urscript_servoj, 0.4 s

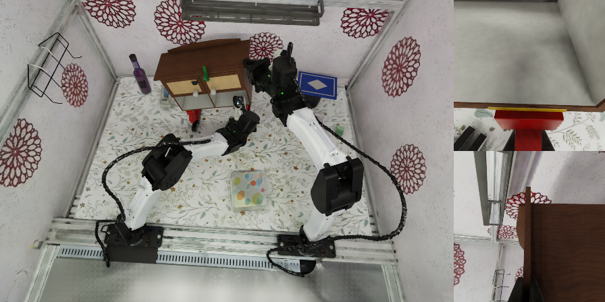R joints 20 104 93 -1 -15 76, 508 -58 351, 80 57 -16, 0 -27 -96, 6. L joints -46 132 94 7 -33 -35, 483 -75 102, 89 -14 -43, -3 -97 26, 14. Camera -122 -21 935, 46 1 -89, 5 -100 1
servoj([0.3567, 1.8080, 1.6253, -0.0232, -0.2537, 1.3293]) # right
rq_move(239) # right
servoj([-0.8023, 2.3081, 1.6364, 0.1166, -0.5845, -0.6160]) # left
rq_move(217) # left

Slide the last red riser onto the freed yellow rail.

servoj([0.3571, 1.8082, 1.6253, -0.0287, -0.2541, 1.3398]) # right
rq_move(255) # right
servoj([-0.7951, 2.3089, 1.6337, 0.1227, -0.5852, -0.6166]) # left
rq_move(135) # left
